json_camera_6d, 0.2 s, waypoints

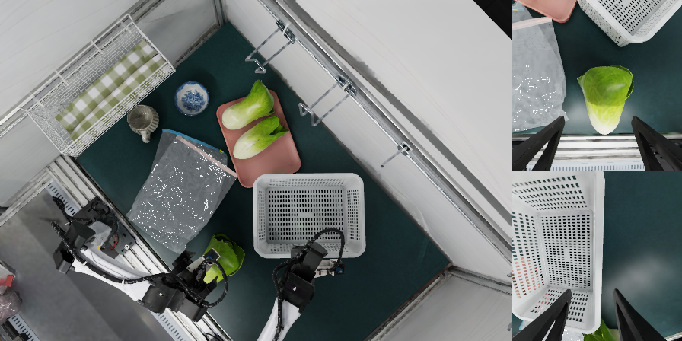R 151 264 1214, 24 -8 97, 1 100 8, 59. L -157 291 1211, 36 -16 92, 68 72 -15, 93. Camera 1398, -1 -9 -100
{"right": {"position": [0.151, 0.264, 1.214], "rotation": [0.971, 0.009, -0.238, 0.011, 0.997, 0.083], "gripper": 0.059}, "left": {"position": [-0.157, 0.291, 1.211], "rotation": [0.633, -0.680, -0.369, 0.683, 0.716, -0.146], "gripper": 0.093}}

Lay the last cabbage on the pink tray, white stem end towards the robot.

{"right": {"position": [0.151, 0.266, 1.204], "rotation": [0.969, 0.008, -0.248, 0.017, 0.995, 0.096], "gripper": 0.058}, "left": {"position": [-0.173, 0.315, 1.223], "rotation": [0.617, -0.678, -0.400, 0.708, 0.700, -0.095], "gripper": 0.093}}
